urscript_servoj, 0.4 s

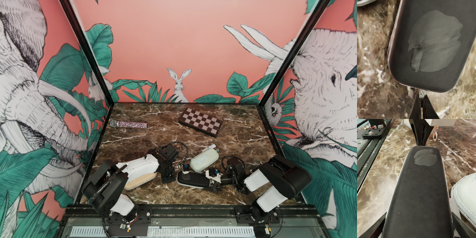R joints 30 93 7 46 -49 -33, 153 -66 20, 6 90 -43, 100 -6 0, 77. L joints -41 84 41 -36 14 39, 167 104 23, -3 -32 -95, -99 -14 8, 4. Camera -129 87 894, 63 -2 -78, 0 -100 2
servoj([0.5319, 1.6284, 0.1296, 0.8034, -0.8501, -0.5800]) # right
rq_move(45) # right
servoj([-0.7082, 1.4703, 0.7210, -0.6246, 0.2463, 0.6889]) # left
rq_move(244) # left

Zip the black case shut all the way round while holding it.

servoj([0.5280, 1.6295, 0.1135, 0.7980, -0.8254, -0.5788]) # right
rq_move(157) # right
servoj([-0.8241, 1.3269, 0.6098, -0.5843, 0.1397, 0.1979]) # left
rq_move(255) # left
